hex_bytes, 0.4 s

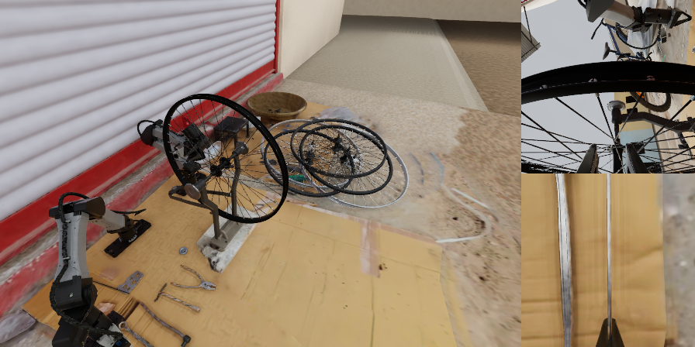R -428 853 246, 33 93 -15, -46 2 -89, 1. L -310 559 828, -17 -13 -98, 26 95 -18, 24. Camera 887, 0 61 79, 100 0 0

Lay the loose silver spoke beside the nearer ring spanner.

7DB7FF8588067F8805FFF8037F77FF7F9807811BD9
